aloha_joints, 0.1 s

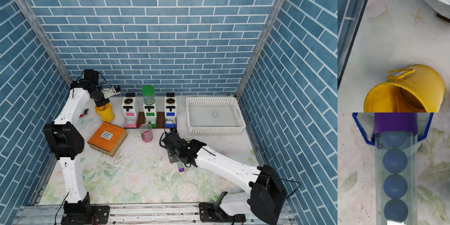R joints 48 77 55 -44 16 30, 240 -106 122, 47 11 -88, 25 -97 1, 25. L joints -1 127 127 -60 2 64, 545 292 181, 51 -5 -86, -79 -42 -45, 7. Camera -120 -62 867, 64 -1 -77, -1 -100 0
[-0.016, 2.211, 2.222, -1.048, 0.040, 1.119, 0.07, 0.834, 1.335, 0.967, -0.769, 0.282, 0.520, 0.27]

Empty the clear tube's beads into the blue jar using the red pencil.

[-0.014, 2.242, 2.223, -1.080, 0.051, 1.125, 0.00, 0.834, 1.335, 0.967, -0.769, 0.282, 0.520, 0.10]
